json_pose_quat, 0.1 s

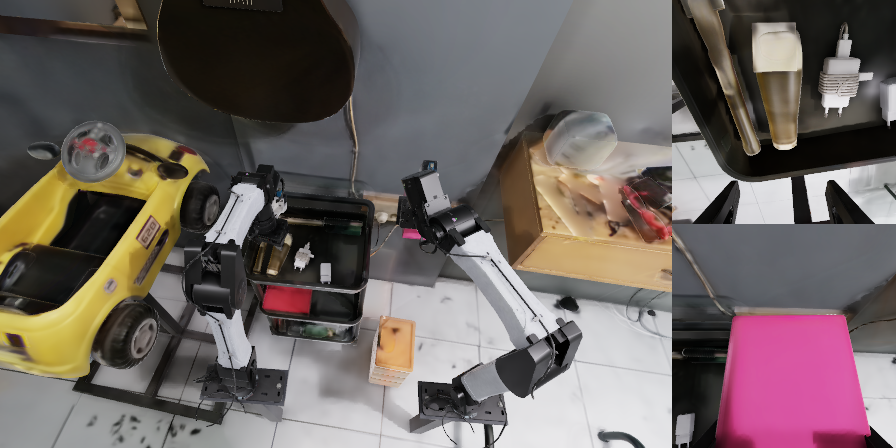R 370 -131 301, 73 -5 -68, -5 -100 3, 69. L 342 249 134, -1 -1 -100, -23 -97 1, 60. Camera -163 36 992, 56 4 -83, 8 -100 1
{"right": {"position": [0.370, -0.131, 0.301], "rotation": [0.022, 0.917, -0.016, 0.398], "gripper": 0.069}, "left": {"position": [0.342, 0.249, 0.134], "rotation": [0.006, 0.994, -0.114, -0.006], "gripper": 0.060}}

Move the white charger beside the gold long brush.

{"right": {"position": [0.361, -0.168, 0.346], "rotation": [0.018, 0.906, -0.024, 0.423], "gripper": 0.058}}
